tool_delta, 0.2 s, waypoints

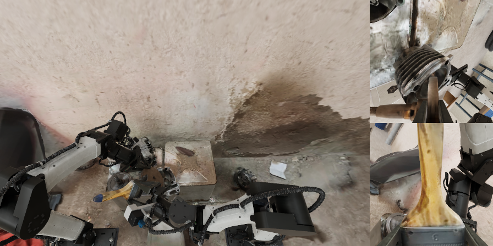R -155 604 193, -88 -2 48, 37 -66 65, 65. L -141 687 316, 70 71 -9, 70 -67 24, 12. Camera 815, 1 78 62, 100 -2 0

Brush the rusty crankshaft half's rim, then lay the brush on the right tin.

R508507501498503501460 L495511496494498501519
